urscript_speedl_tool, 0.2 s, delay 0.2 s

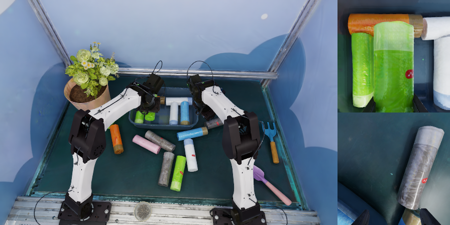R 181 774 527, 31 93 21, 58 -1 -81, 63. L -93 759 548, 1 92 40, 100 1 -5, 39. Camera 870, -1 82 57, 100 1 0

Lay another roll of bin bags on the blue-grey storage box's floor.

speedl(in_tool([0.004, 0.000, 0.005, 0.00, 0.02, 0.04]), a=5) # right
rq_move(58) # right
speedl(in_tool([-0.001, 0.000, 0.002, 0.00, 0.00, 0.00]), a=5) # left
rq_move(178) # left
